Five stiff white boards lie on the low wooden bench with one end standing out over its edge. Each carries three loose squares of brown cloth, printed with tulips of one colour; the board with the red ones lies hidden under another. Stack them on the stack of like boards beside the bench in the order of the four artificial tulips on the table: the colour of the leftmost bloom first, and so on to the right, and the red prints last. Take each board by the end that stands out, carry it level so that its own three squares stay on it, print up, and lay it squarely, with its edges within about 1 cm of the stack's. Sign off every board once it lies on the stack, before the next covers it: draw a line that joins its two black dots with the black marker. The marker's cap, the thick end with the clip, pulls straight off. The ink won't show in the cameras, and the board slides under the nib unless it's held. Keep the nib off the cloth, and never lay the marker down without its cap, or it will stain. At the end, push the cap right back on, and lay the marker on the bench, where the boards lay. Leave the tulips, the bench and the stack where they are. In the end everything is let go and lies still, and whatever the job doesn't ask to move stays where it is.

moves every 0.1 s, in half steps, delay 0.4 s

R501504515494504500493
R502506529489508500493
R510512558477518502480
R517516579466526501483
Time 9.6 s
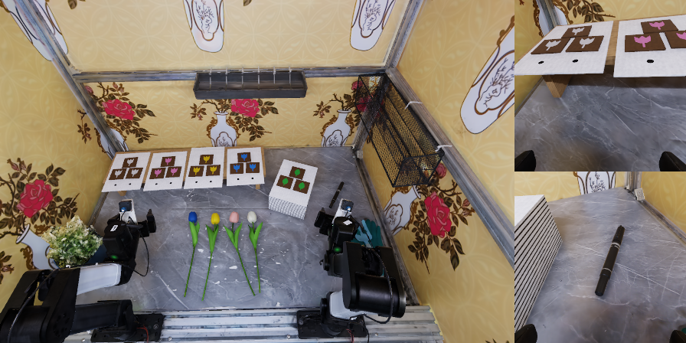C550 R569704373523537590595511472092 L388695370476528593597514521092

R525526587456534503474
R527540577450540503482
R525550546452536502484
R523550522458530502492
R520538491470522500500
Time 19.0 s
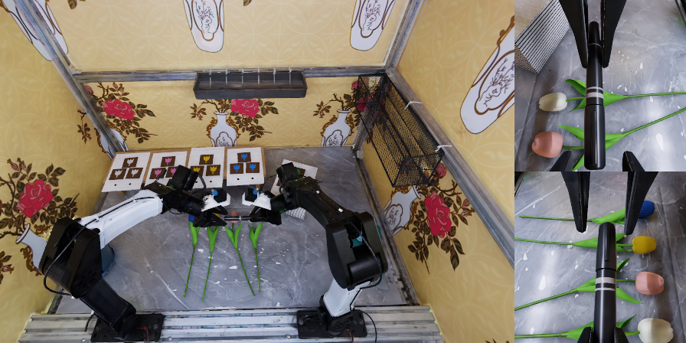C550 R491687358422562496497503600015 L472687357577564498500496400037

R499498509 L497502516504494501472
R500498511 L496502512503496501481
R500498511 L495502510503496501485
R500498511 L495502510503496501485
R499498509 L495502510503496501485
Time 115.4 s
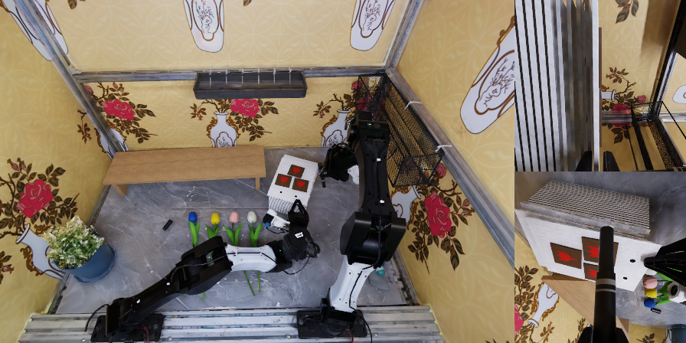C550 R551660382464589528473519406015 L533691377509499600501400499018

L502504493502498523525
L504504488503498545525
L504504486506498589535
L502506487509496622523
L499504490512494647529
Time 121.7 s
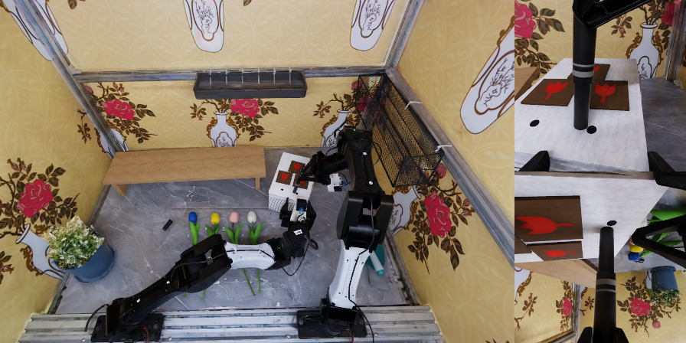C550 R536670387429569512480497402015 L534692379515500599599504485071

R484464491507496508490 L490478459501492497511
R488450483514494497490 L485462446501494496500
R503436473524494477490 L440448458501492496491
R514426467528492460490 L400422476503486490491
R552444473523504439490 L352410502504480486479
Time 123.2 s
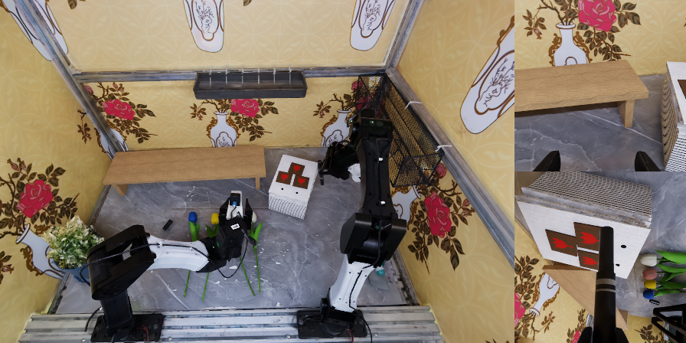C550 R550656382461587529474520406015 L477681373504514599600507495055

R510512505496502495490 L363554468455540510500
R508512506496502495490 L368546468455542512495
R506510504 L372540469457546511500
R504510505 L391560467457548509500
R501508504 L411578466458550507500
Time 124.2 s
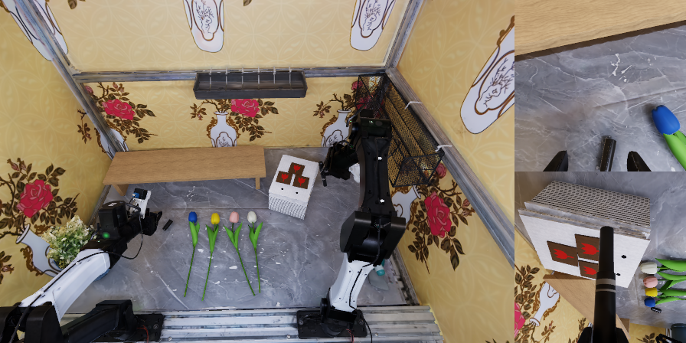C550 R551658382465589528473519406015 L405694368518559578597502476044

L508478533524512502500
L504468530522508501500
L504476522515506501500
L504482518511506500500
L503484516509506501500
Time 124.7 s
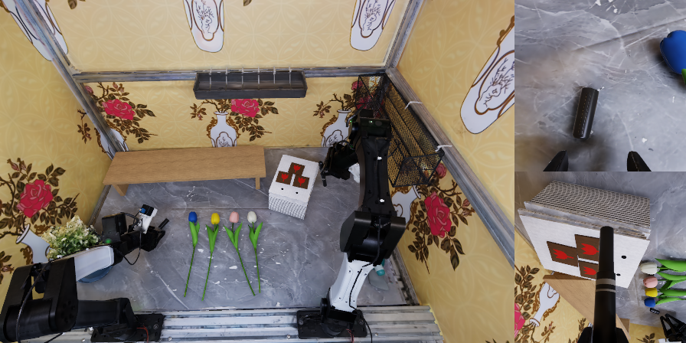C550 R551658382465589528473519406015 L405715363530569566592496462044

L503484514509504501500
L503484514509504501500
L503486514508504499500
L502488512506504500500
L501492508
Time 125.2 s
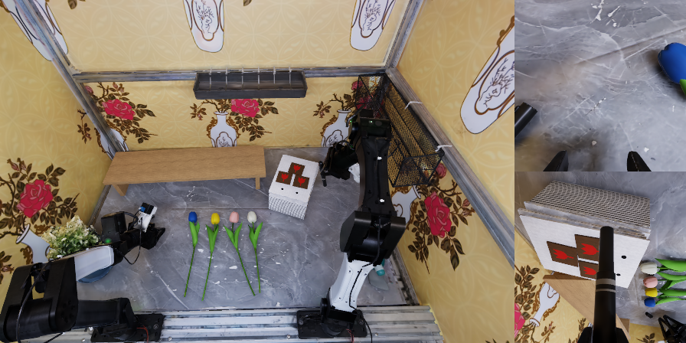C550 R551658382465589528473519406015 L405713364531566568592498461044

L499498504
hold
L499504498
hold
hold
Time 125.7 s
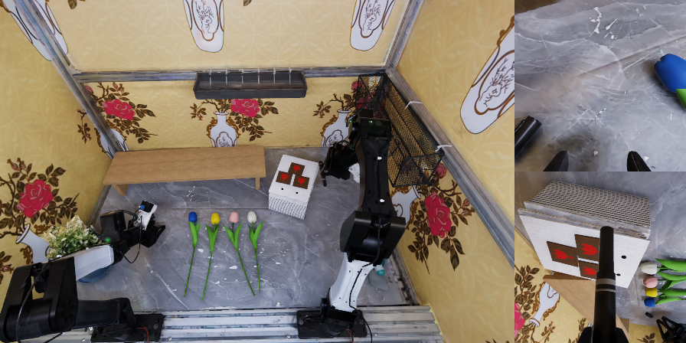C550 R551658382465589528473519406015 L405711366532563570591500458044

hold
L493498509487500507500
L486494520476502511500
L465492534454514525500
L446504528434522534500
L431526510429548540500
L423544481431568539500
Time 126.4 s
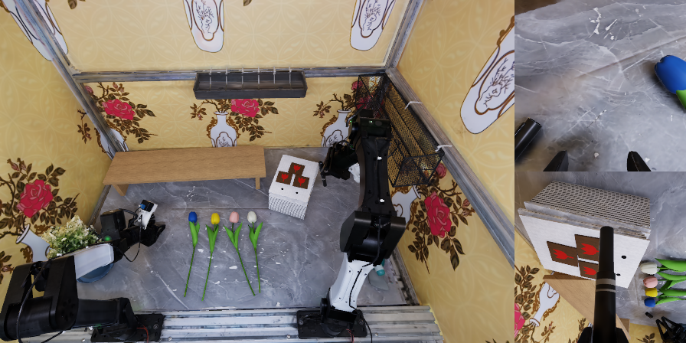C550 R551658382465589528473519406015 L405710368532564569591500458044

L436562451441576532500
L458562441451576524500
L489558438462562513500
L503554448471546508500
L516558450476528504500
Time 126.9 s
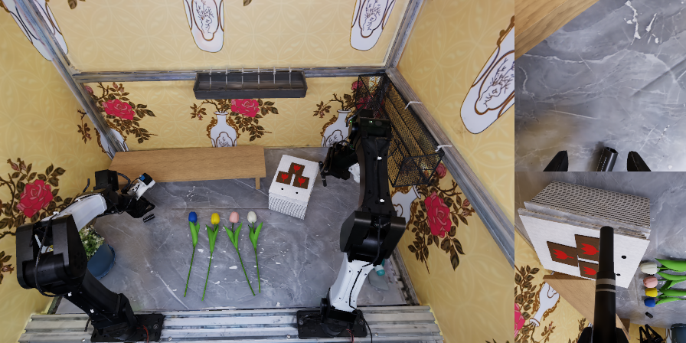C550 R551658382465589528473519406015 L391705385528584546580507440044

L519562453479516501500
L519560459483508500500
L519562464485506499500
L513540476490504501476
L507518485494502502476
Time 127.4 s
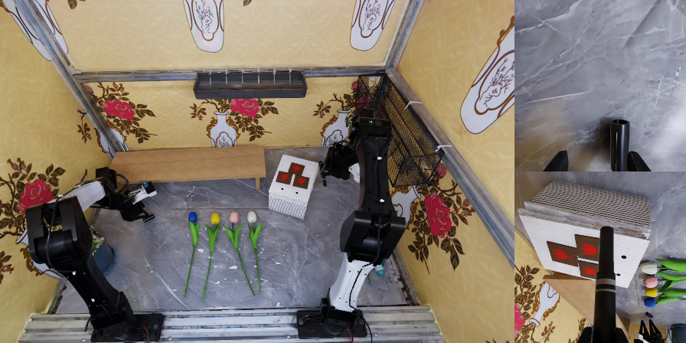C550 R551658382465589528473519406015 L387714381531592525558503418044

L507508485494502502467
L508508480492502501479
L509508478490502501485
L509508478490502501485
L509508478490502501485
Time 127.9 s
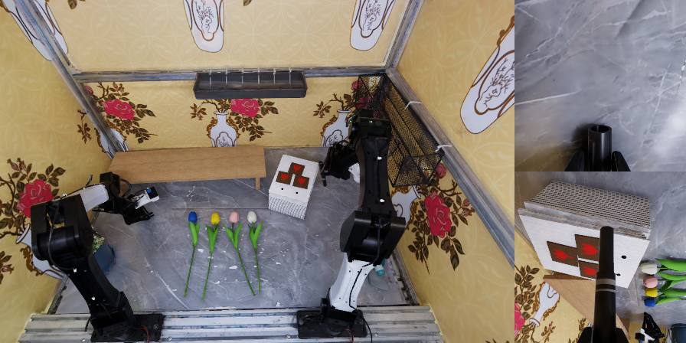C550 R551658382465589528473519406015 L388719380532592524556502417018

L512486481492502501490
L516464486494502502490
L534460475494490500490
L545456471496476499490
L566470464496448499490
L580490461495424498490
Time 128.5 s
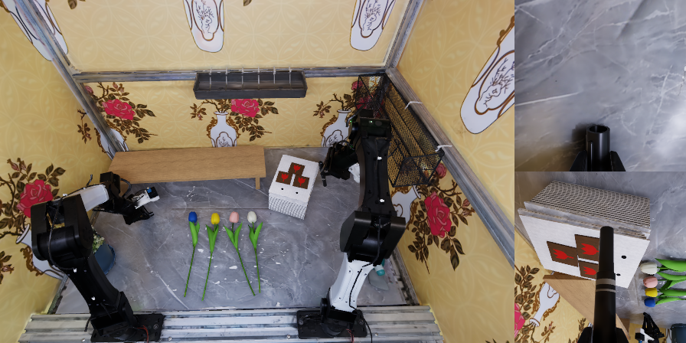C550 R551658382465589528473519406015 L388719380531592523556502417015

L577504471495414498490
L561504487500410500490
L529516503503428501490
L508532506501444502490
L491536510501462502490
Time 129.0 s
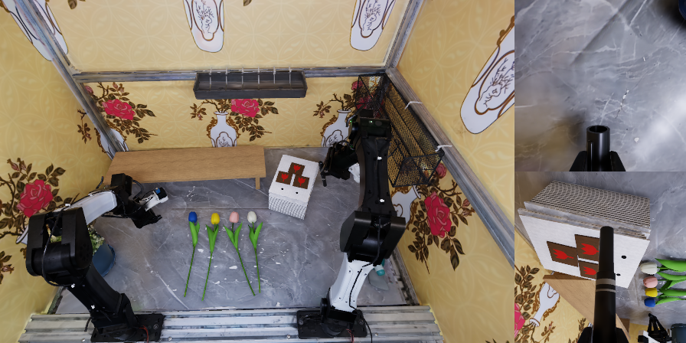C550 R551658382465589528473519406015 L401714372527593524569499428015

L486536509501476502490
L489522510503486501490
L493508509504490501490
L492508503503492501514
L494508500501494502500
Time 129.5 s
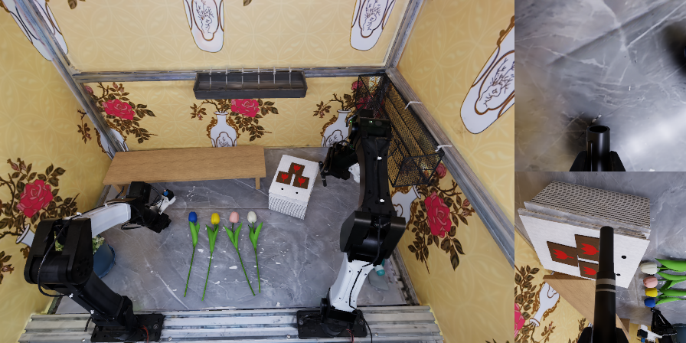C550 R551658382465589528473519406015 L408718371517594530589499454015

L493508498499494503500
L493508498499494503491
L493508498498494501491
L493508498498496501495
L495508498
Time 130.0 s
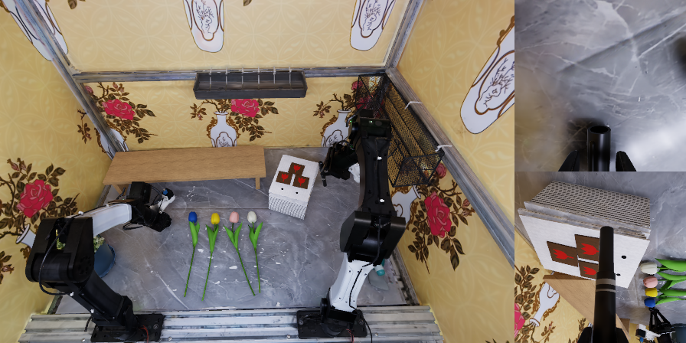C550 R551658382465589528473519406015 L408719373517593533590499457028

L497508497
L499506496
L499504496500498500518
L499502498500498500518
L500500500500500500511
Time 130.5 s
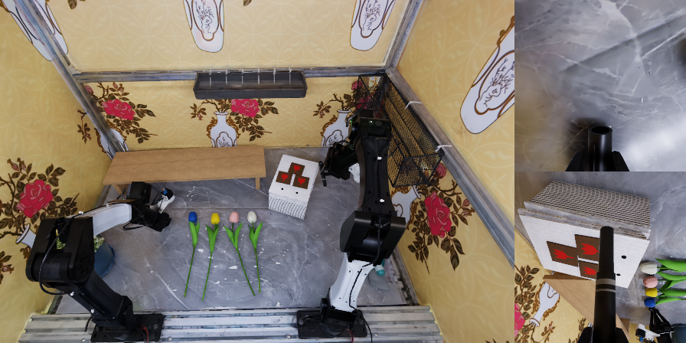C550 R551658382465589528473519406015 L408719373516593533591500458020

hold
hold
hold
L496480495513500495500
L493464487524500489500
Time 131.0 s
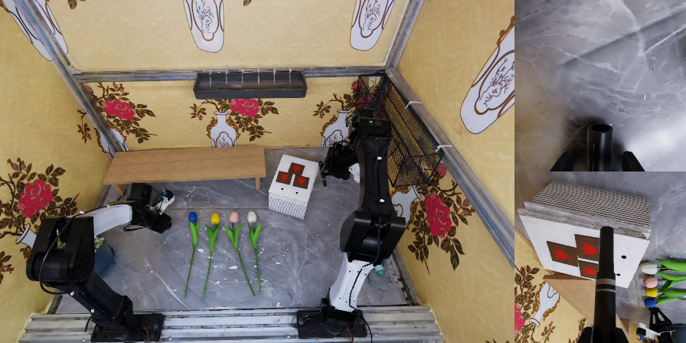C550 R551658382465589528473519406015 L408720372515593533591500459037

L489452474551500477500
L489440474575502467500
L495444487580504467500
L505444509575508471500
L513442536557512482500
L514446540541514490500
L513452536530512496500
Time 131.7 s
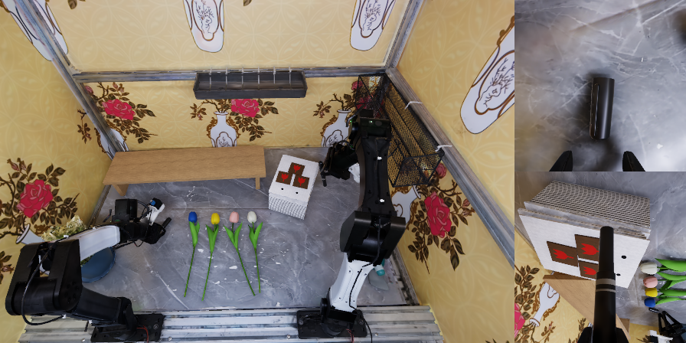C550 R551658382465589528473519406015 L404719363521584550593498464037

L511464524520510497500
L506472517515506499500
L507478513513506500500
L504478511511506500500
L503480509510504499500
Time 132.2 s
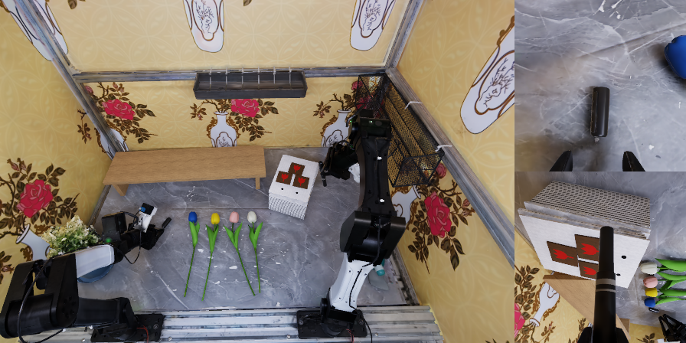C550 R551658382465589528473519406015 L404714364530568567592498461037

L503486508506504500500
L502490506
L499494504
L499496503
L499496503
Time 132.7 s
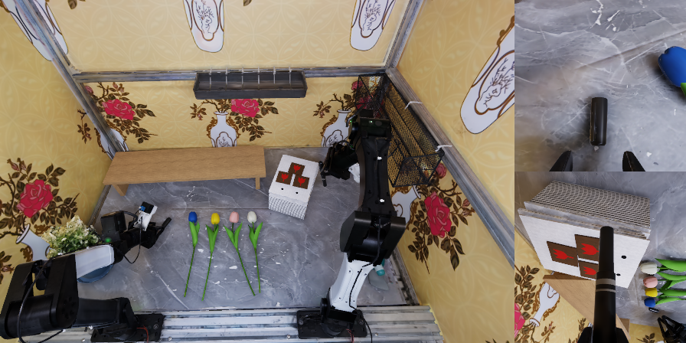C550 R551658382465589528473519406015 L405712365532565569591499459037

hold
hold
hold
hold
L499504498
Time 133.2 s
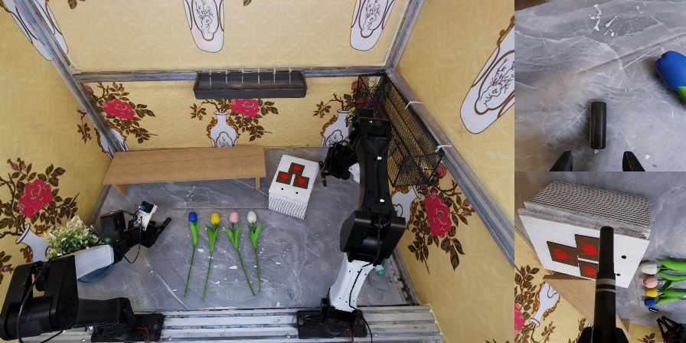C550 R551658382465589528473519406015 L405711366532564570591500458037

L499504498
R494504500501488496490 L504512505
R487508498501476491490 L507520513
R476508485509448478490 L510528522
R470512475515426469490 L513530529
R468520471518408460490 L513528536503500501500
R470522468519400457490 L512526538
R472520470521394457490 L508524535505498502500
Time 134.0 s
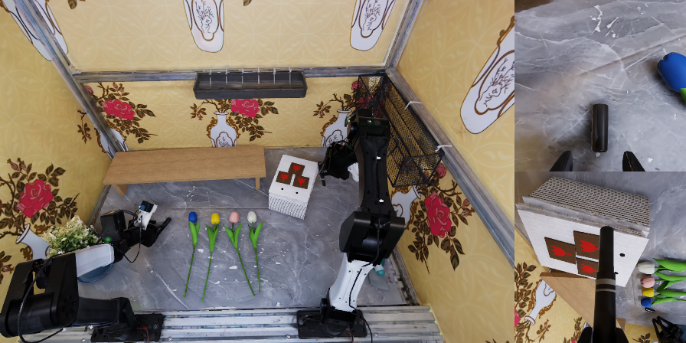C550 R550658382465590527479520404015 L405713367533564569591499458037

R472520470521392457490 L509524531
R475522471517392458490 L503514520504496501482
R475524471516392460490 L500506511504496501482
R474524475521392465490 L499504503503496501470
R474526475525392468490 L500506500500496500480
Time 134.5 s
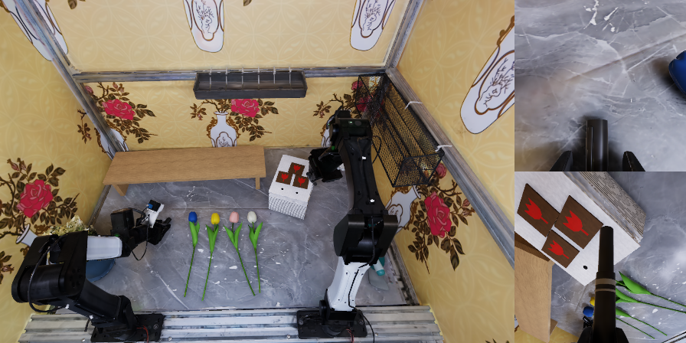C550 R541661378472594519536528411015 L408719371534565568590498456037

R472522480534392475490 L505486509508498497485
R469518490540394481490 L510464518513498495485
R466520495545394488490 L519422510515498495485
R462522501547394494490 L527382499515498495490
R460524506551396501490 L543370485513508500490
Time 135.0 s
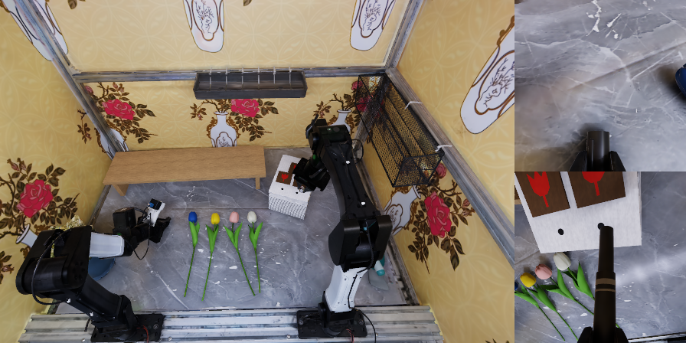C550 R533666371482598511587521455015 L408719374534563570590500457016

R457524509552396509490 L555390470506516504490
R448524508557392522490 L582444456503534514490
R441522506558388532490 L603480449504550522490
R436528506557386541490 L623504452514568533490
R436530506557384546490 L634502459524580538490
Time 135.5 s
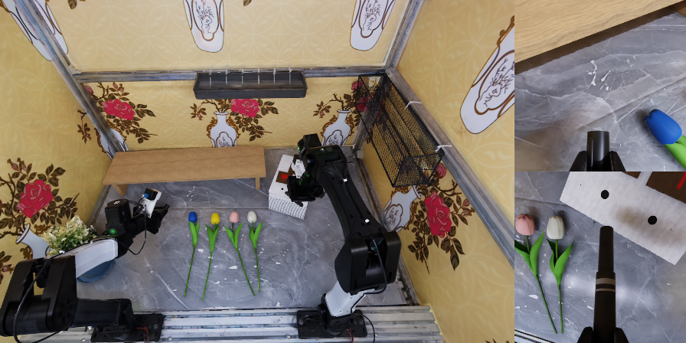C550 R528672366478596519597519518015 L413696376537550578589506454016

R433526503555386548490 L642492464536590540490
R431524497556388550490 L645488465540594541490
R429526491548402546490 L640488465541592538490
R431526484541414543490 L636492464541588537490
R435522485532434535490 L613502471532566529490
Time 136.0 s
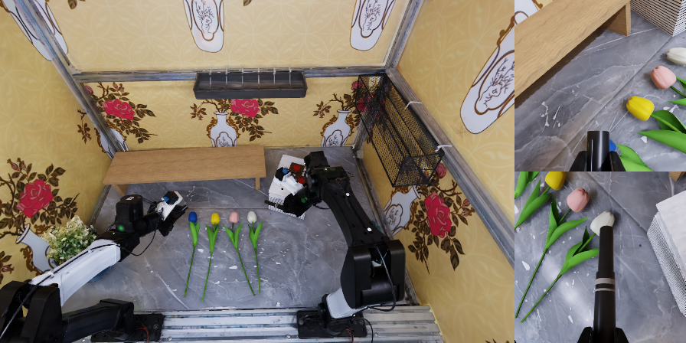C550 R519680363449584518562521576015 L435689368557549566564524427016

R438522486525450529490 L591514476523548522490
R445522488517466524490 L570524482512528515490
R452520491510480518490 L560526489504516511490
R468508499507488514490 L550524497503508508490
R480498503505494513490 L544520504
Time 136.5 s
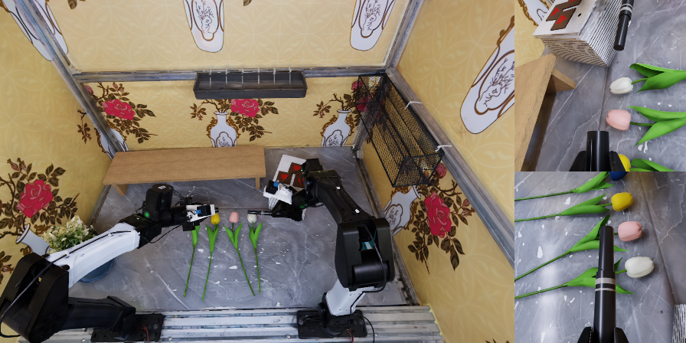C550 R509686362428569503512508599015 L462684363576549542512553416015

R489496504502498512490 L524516506
R490498501500498511490 L510512505501496502490
R491498499498498511490 L503506508
R492500496498498511490 L502508506
R492500494495498510490 L504506505
